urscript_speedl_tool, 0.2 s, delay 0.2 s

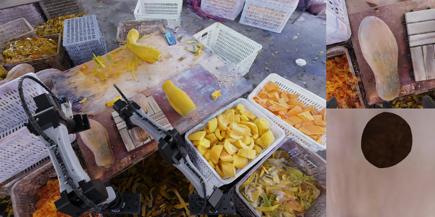R -156 845 479, 9 93 35, 95 -19 25, 81. L -385 633 341, -14 91 40, 94 0 34, 93. Camera 927, -2 83 56, 100 3 0

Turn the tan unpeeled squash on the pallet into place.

speedl(in_tool([-0.005, 0.002, 0.003, 0.00, -0.03, -0.01]), a=5) # right
rq_move(105) # right
speedl(in_tool([0.000, 0.000, 0.000, 0.00, 0.00, 0.00]), a=5) # left
rq_move(0) # left
